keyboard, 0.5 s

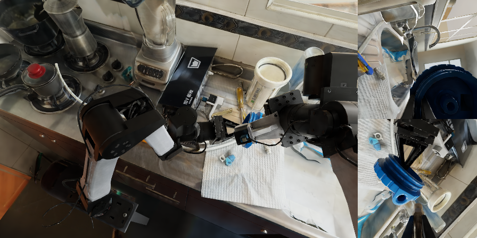R 216 442 247, -3 85 52, -34 -50 80, 12. L 183 577 279, 100 3 7, 5 -98 -18, 10. Camera 706, 0 88 48, 100 0 0

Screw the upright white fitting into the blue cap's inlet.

R> d1 f16 s13 x12 L> f1 x10
